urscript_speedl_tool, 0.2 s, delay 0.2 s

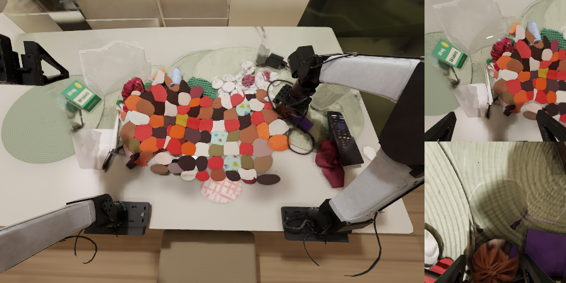R 284 544 332, 9 99 14, 79 1 -62, 65. L -344 239 231, 1 87 49, 100 1 -5, 95. Camera 557, -1 94 34, 100 1 0

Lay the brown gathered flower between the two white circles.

speedl(in_tool([0.000, -0.003, 0.001, 0.00, 0.00, 0.00]), a=5) # right
rq_move(118) # right
speedl(in_tool([0.000, 0.000, 0.000, 0.00, 0.00, 0.00]), a=5) # left
rq_move(0) # left
